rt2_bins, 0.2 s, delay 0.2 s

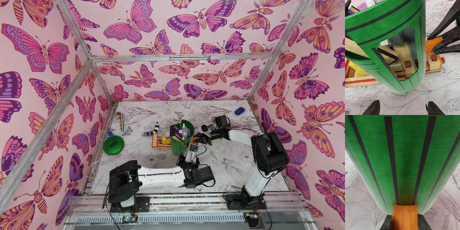R 324 -66 112, -2 94 -34, 100 2 1, 28. L 212 2 145, 89 3 -46, -10 -96 -25, 55. Camera -105 73 888, 62 0 -78, -2 -100 -1

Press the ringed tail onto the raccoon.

0 128 128 127 128 128 128 255 128 128 128 128 128 128 107
